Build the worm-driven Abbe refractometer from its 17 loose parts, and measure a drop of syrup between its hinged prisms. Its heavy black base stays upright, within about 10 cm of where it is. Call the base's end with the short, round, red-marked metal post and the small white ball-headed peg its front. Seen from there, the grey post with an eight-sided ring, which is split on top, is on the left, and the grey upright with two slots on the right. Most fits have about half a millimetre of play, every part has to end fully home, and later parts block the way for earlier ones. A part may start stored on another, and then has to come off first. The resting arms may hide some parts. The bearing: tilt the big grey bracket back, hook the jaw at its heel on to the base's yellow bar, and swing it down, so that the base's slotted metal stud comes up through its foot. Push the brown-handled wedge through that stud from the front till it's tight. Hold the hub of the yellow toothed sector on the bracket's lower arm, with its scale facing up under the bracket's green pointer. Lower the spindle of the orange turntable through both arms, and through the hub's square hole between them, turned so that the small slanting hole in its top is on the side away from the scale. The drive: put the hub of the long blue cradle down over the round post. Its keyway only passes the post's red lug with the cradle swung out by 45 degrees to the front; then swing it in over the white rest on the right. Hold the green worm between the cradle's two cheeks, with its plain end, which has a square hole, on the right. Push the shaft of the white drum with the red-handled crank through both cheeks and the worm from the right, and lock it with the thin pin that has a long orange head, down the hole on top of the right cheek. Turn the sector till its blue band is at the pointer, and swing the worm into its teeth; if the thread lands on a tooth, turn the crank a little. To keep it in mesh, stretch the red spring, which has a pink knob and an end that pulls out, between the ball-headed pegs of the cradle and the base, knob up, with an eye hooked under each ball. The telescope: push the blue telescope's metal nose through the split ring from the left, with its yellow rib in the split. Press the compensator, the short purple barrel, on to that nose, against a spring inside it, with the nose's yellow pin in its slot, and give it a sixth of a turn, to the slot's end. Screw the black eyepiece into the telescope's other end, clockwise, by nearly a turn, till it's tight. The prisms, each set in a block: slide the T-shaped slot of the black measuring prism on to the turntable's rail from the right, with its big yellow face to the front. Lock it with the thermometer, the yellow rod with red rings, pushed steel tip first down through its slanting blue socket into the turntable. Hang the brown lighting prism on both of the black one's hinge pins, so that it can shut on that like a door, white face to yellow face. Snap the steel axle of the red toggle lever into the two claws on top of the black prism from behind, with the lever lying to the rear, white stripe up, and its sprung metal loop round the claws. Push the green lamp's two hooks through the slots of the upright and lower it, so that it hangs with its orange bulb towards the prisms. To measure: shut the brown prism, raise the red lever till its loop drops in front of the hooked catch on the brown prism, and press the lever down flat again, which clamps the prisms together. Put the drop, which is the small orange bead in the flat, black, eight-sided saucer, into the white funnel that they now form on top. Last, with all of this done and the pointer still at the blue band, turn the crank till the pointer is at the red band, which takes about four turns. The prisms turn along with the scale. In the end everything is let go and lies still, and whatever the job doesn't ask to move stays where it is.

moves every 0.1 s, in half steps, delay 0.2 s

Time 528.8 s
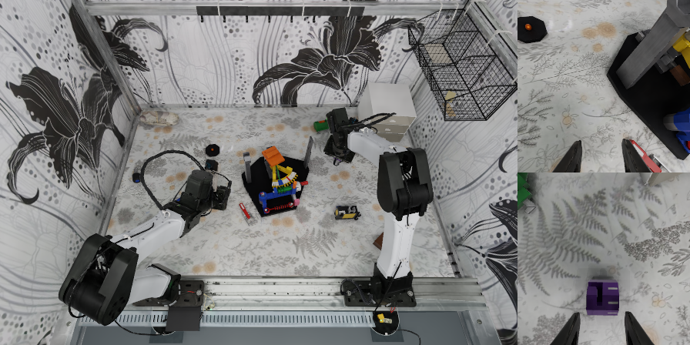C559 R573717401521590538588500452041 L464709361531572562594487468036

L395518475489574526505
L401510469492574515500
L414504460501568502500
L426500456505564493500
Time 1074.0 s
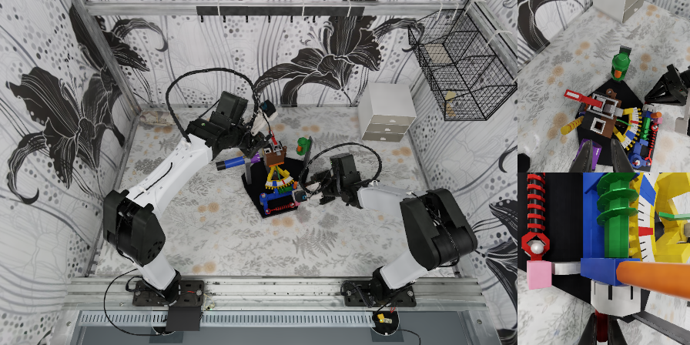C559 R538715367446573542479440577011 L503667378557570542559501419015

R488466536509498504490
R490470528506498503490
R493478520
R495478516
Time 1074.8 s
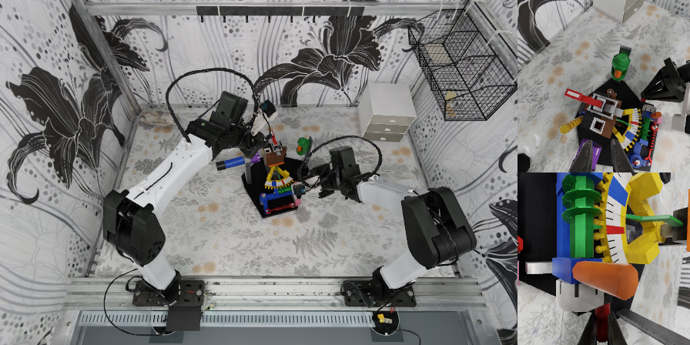C559 R537711370446572543479439576011 L503667378557570542559501419015

R499472498
R502478495
R502484492
R502490495
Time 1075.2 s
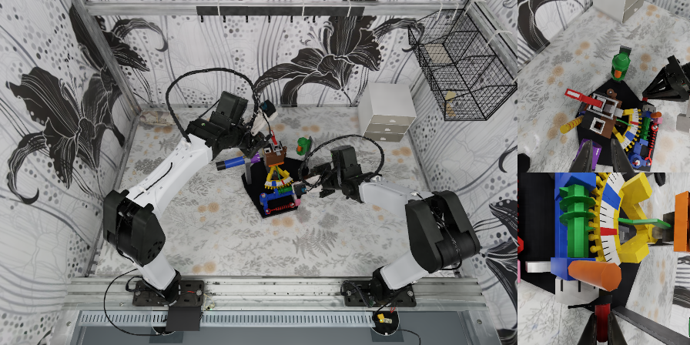C559 R537708369445571544479437575011 L503667378557570542559501419015

R501494497
hold
hold
hold
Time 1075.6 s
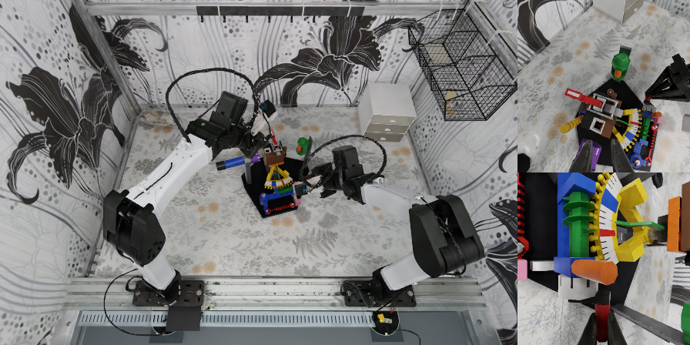C559 R538707368445571545479437575011 L503667378557570542559501419015

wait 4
R502498495
R504498486
R506500481
R505504479
R505510479
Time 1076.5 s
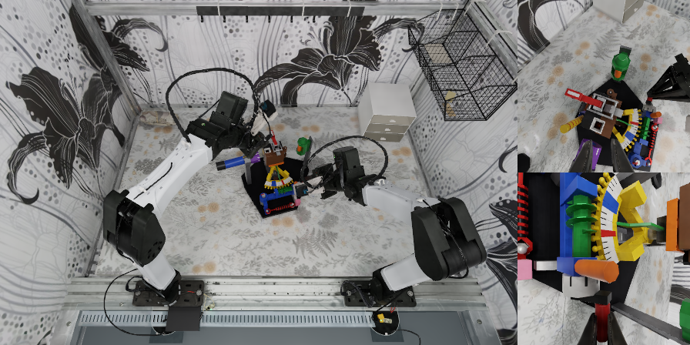C559 R538706366445570545480436574011 L503667378557570542559501419015

R506512478
R506516478
R506518478
R506520481
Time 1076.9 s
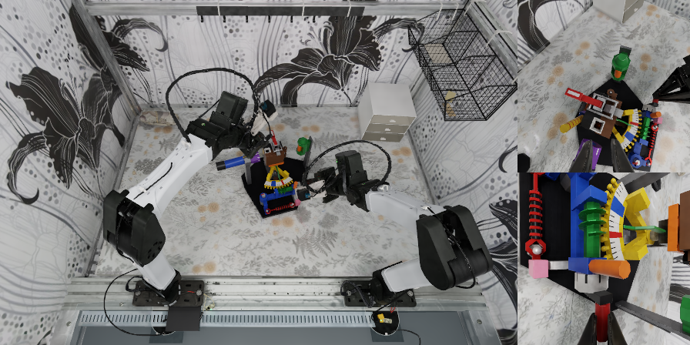C559 R539706363445570546480436574011 L503667378557570542559501419015

R505518484
R503512489
R500508491
R501512490
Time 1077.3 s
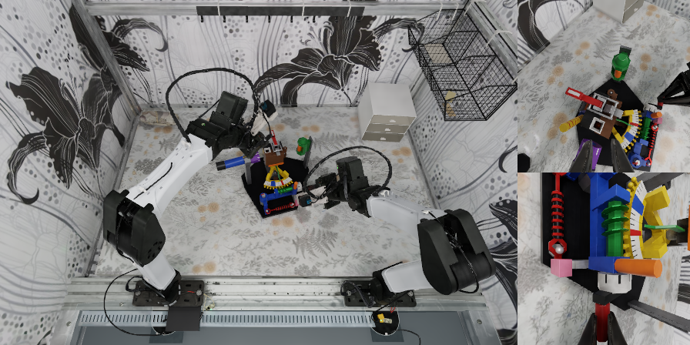C559 R540709360445571545480437575011 L503667378557570542559501419015

R501516490
R501520490
R501522490
R502524492
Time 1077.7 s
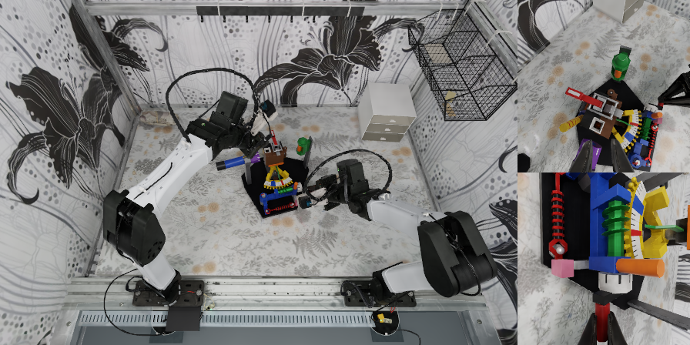C559 R540710360445569547481435574011 L503667378557570542559501419015

R502526495
R501528497496496497490
R501530502495498496490
R500530504495498496490
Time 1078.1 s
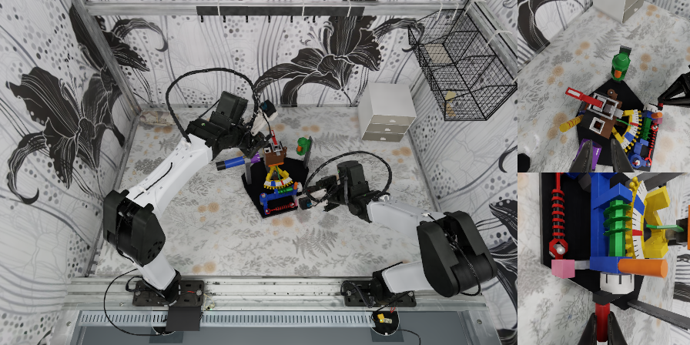C559 R540710360445568548482434573011 L503667378557570542559501419015

R499526510
R499522514
R497516520
R495512523
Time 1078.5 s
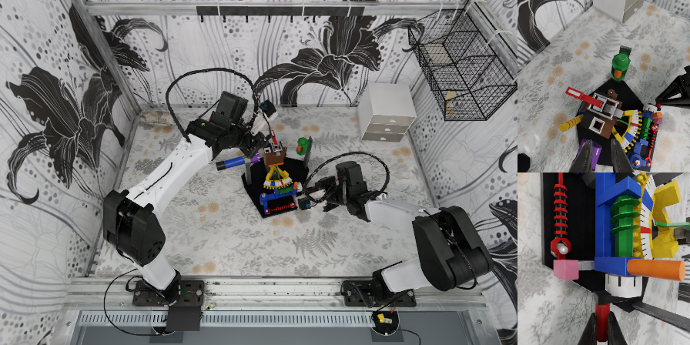C559 R540713360445569547481436574011 L503667378557570542559501419015

R494508526
R492504532
R493498533
R492494536
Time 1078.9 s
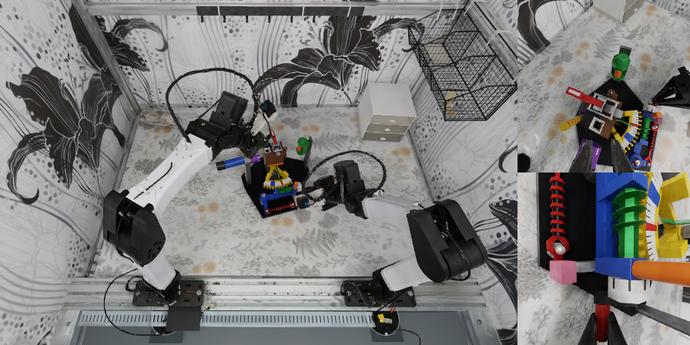C559 R539715362446571545480437575011 L503667378557570542559501419015

R491490539
R491486541
R489484542
R489480542506498503490
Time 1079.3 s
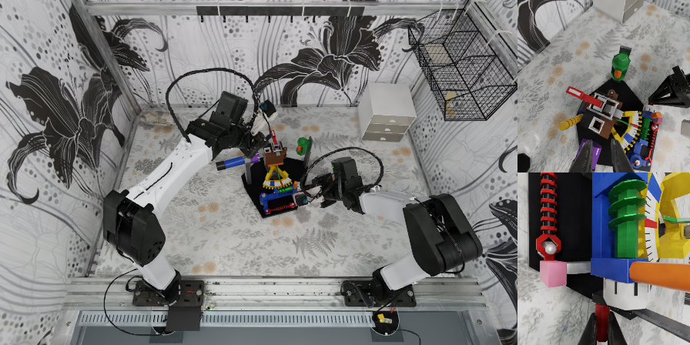C559 R539715364446572544479438576011 L503667378557570542559501419015

R489476542506498503490
R488474541506498503490
R487472539507498505490
R490472535507498505490
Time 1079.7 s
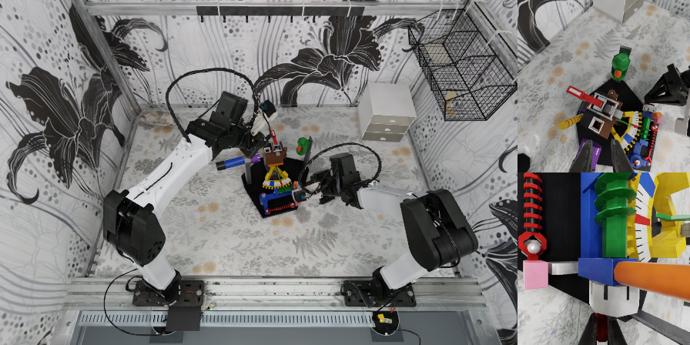C559 R538714367447573543478439576011 L503667378557570542559501419015

R491474530505498504490
R492480523
R493480520
R495480516
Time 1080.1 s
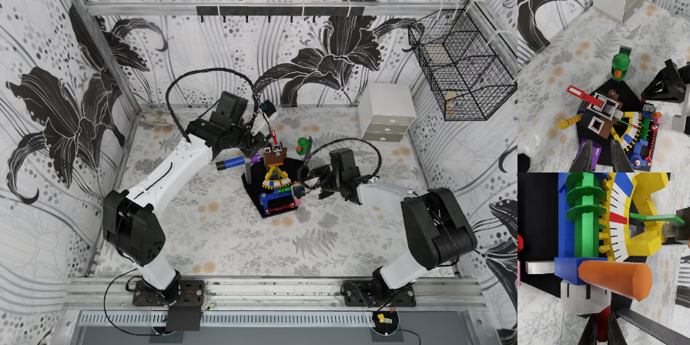C559 R537711370446571545479437575011 L503667378557570542559501419015

R494478515
R495476512
R496472509
R496472505
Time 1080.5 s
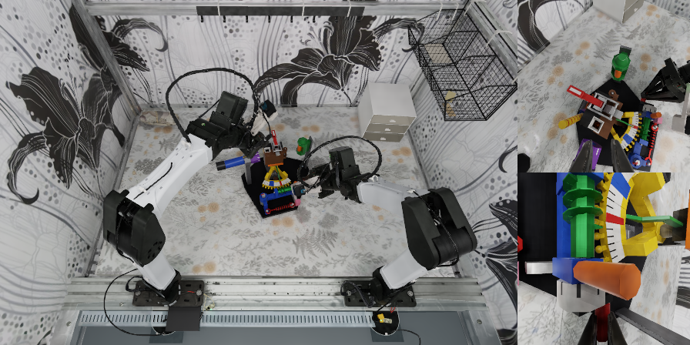C559 R537711370446572544479438576011 L503667378557570542559501419015

R497474499
R500480496
R502484492
R505490488
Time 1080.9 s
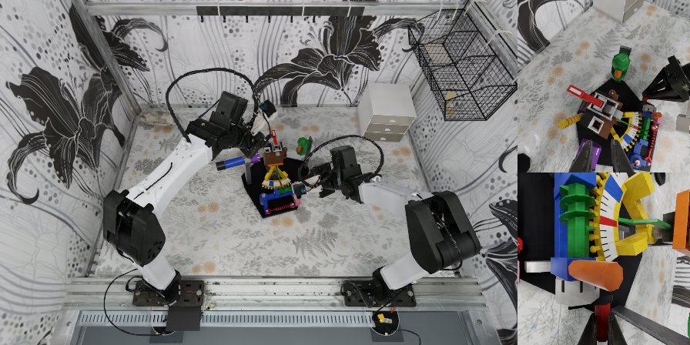C559 R537708369446571545479437575011 L503667378557570542559501419015

R506494485
R504498486
R504502486
R503506485
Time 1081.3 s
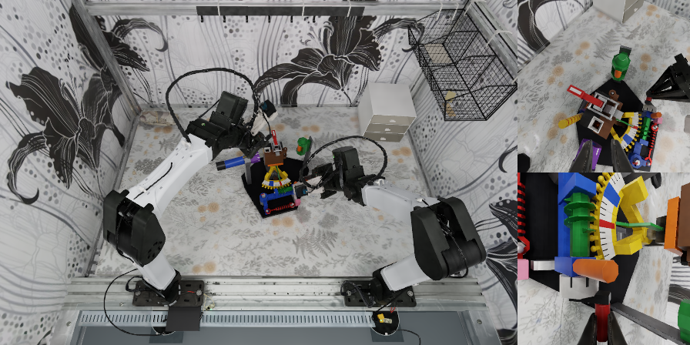C559 R538706367446570546479436574011 L503667378557570542559501419015

R503508485
R502508487
R501508493
R500508496
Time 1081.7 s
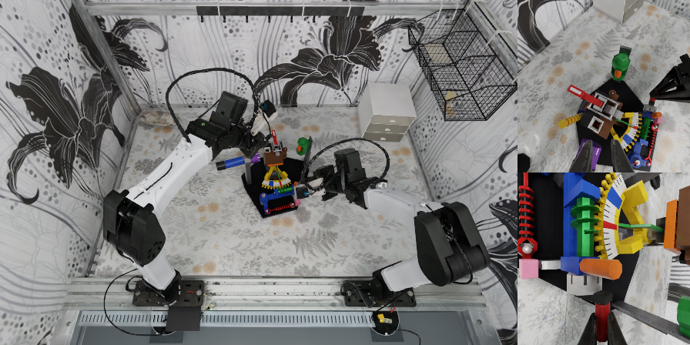C559 R539706366445570547480435574011 L503667378557570542559501419015

R500508496
R500510496
R500508496
R500508496
R500508496
R500508496
R500508496
R500508496
R500508496
R500508496
R500504500
R502500504497500499490
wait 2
R502500504498500501521
R502500504498500501521
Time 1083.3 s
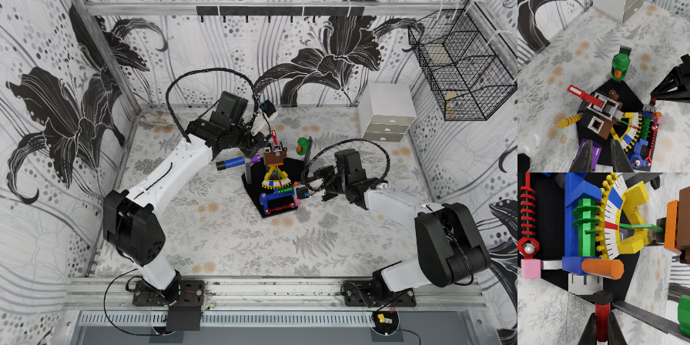C559 R539706366445570547480435574011 L503667378557570542559501419015

R500500504498500501517
R497496506
R498494508
R498494508
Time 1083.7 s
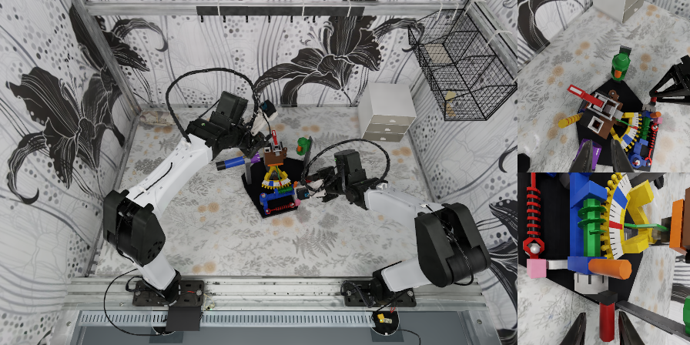C559 R539707365446571545480437575031 L503667378557570542559501419015

R499492510
R496492509
R496492509
R497492511
R508480502
R519466494
R525452484
R532438480506498503500
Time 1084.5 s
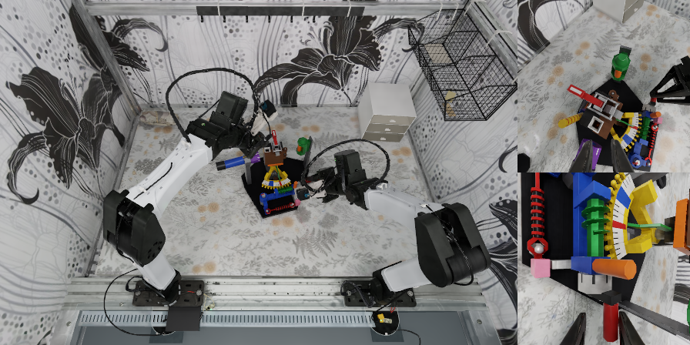C559 R540707364446572544480439576031 L503667378557570542559501419015

R529444478505496502500
R526454477
R514468483
R505476493
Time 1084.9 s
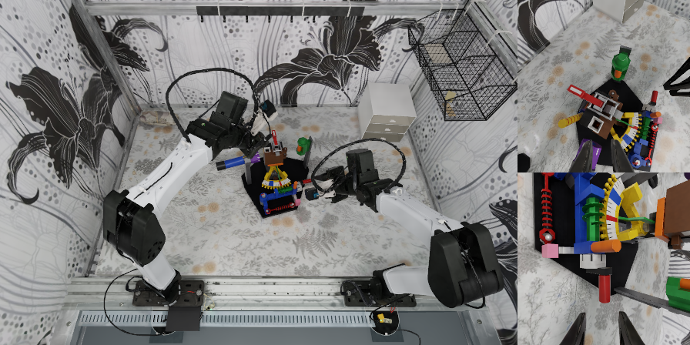C559 R545700360446571546480437575031 L503667378557570542559501419015

R499478503
R498478508506498503500
R497476511506500503500
R498474513507500505500
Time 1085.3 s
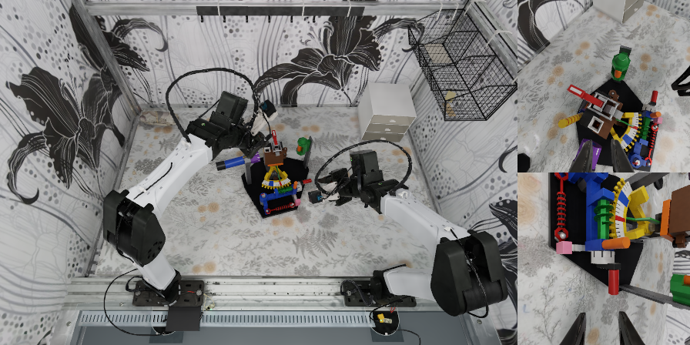C559 R546700358446573543479439576031 L503667378557570542559501419015

R498474513509500504500
R498474513509500504500
R498474513509500504500
R499474514509500504500
R499474514509500504500
R498474513509500504500
R496474514509500504500
R496474514509500504500
R498474513509500504500
R499474514509500504500
R498474513509500504500
R496474514509500504500
R496474514509500504500
R496474514509500504500
R499474514509500504500
R499474514509500504500
R498474513509500504500
R496474514509500504500
R496476514509500504500
R496476514506500503500
R496478514506500503500
R496476514506500503500
R498478513506500503500
R498478513506500503500
R498478513506500503500
R498478513506500503500
R498478513506500503500
R497480511506500503500
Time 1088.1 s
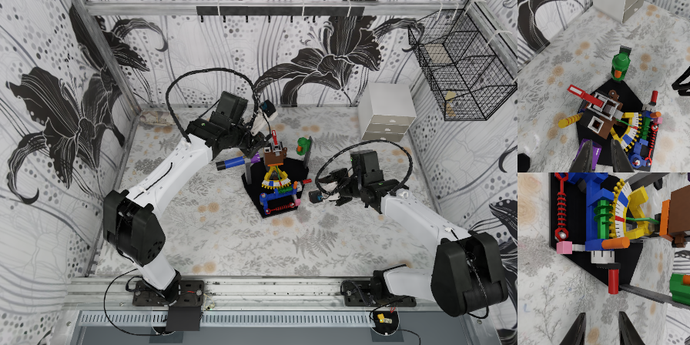C559 R546699358446572544479439576031 L503667378557570542559501419015

R497486506
R497492504
R499494503
R499494503
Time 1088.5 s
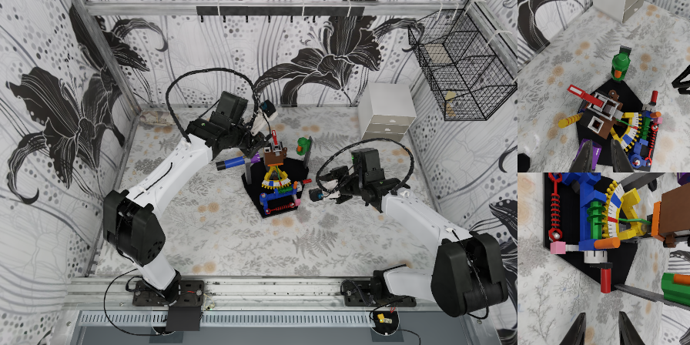C559 R546697359446571545480437575031 L503667378557570542559501419015

R499494503
R499494503
R499494503
R500496504
R499498503
R499498503
R499498503
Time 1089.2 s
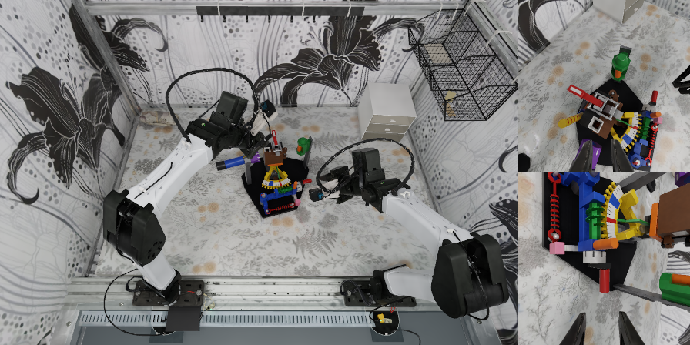C559 R546697359445571545480437575031 L503667378557570542559501419015

R499498503
R499498503
R499498503
R499498503
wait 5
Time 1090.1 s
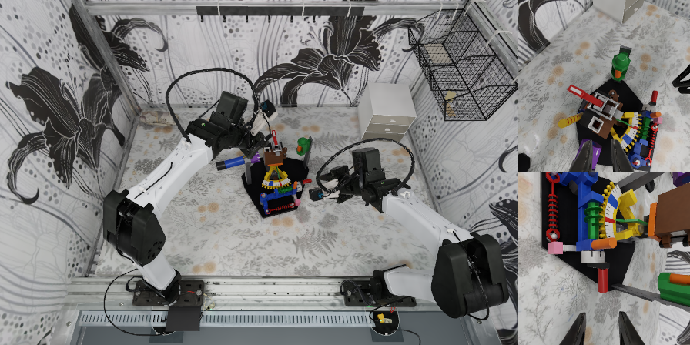C559 R546696359445570545480436574031 L503667378557570542559501419015

hold
hold
hold
hold
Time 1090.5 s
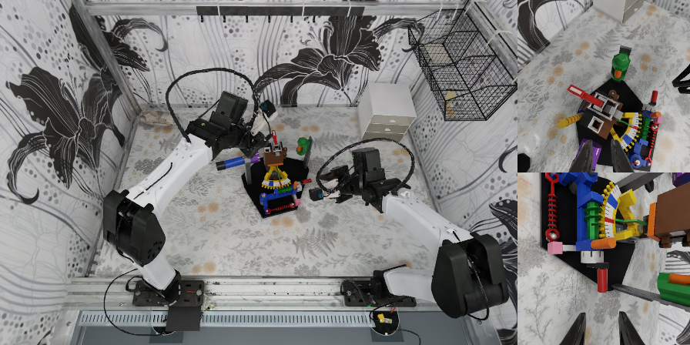C559 R546696359445570546480436574031 L503667378557570542559501419015

hold
hold
hold
hold
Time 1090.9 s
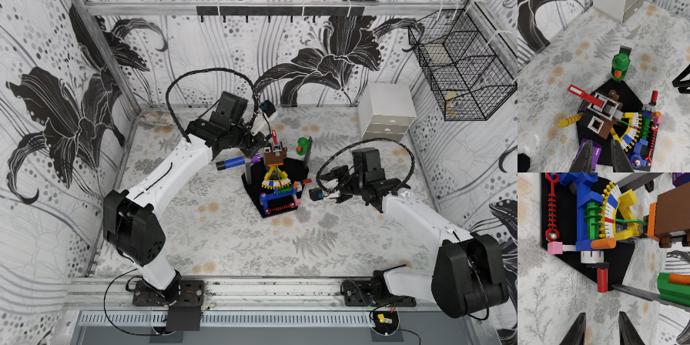C559 R546696359445570546480436574031 L503667378557570542559501419015

hold
hold
hold
hold
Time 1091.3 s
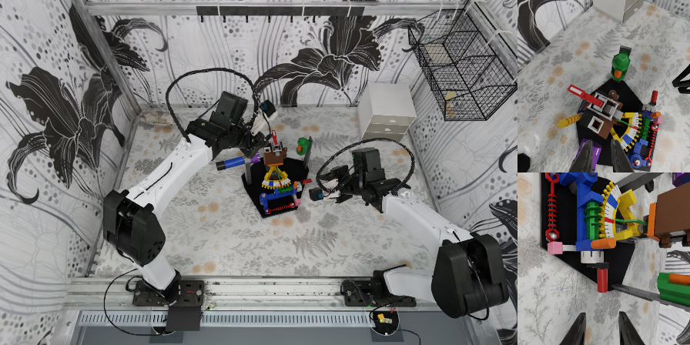C559 R546696359445570546480436574031 L503667378557570542559501419015

done
